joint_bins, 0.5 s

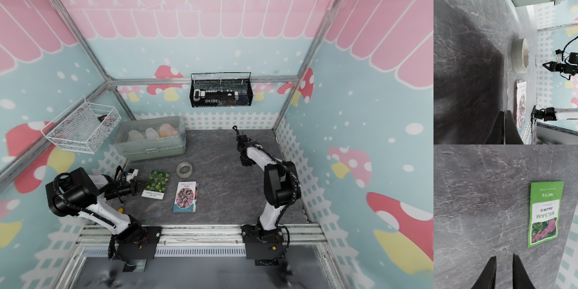R joints 12 104 74 -50 25 2, 372 -305 77, 22 -40 -89, 7 -90 42, 18. L joints 42 108 46 -58 64 43, 248 327 50, 45 -80 -39, 3 -42 91, 3. Camera -53 -77 797, 62 0 -78, -1 -100 0

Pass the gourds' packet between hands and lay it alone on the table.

120 129 102 174 152 90 45 128 133 127 133 128 129 0
